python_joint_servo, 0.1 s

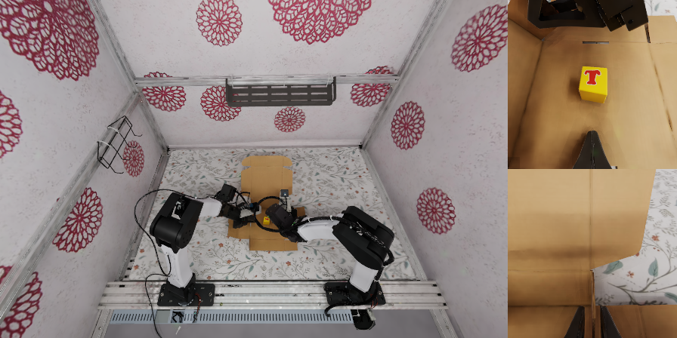R joints 50 104 45 8 40 37, 337 -74 46, 82 -4 -57, -3 -100 3, 16. L joints -22 110 51 -8 46 59, 286 57 16, -2 -76 -65, -100 3 0, 0. Camera -126 41 891, 63 1 -78, -1 -100 -2
right.servo_j([0.873, 1.809, 0.791, 0.131, 0.704, 0.639])
right.gripper.move(0.016)
left.servo_j([-0.377, 1.914, 0.886, -0.143, 0.796, 1.025])
left.gripper.move(0.000)

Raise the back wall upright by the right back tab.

right.servo_j([0.855, 1.789, 0.830, 0.041, 0.660, 0.642])
right.gripper.move(0.038)
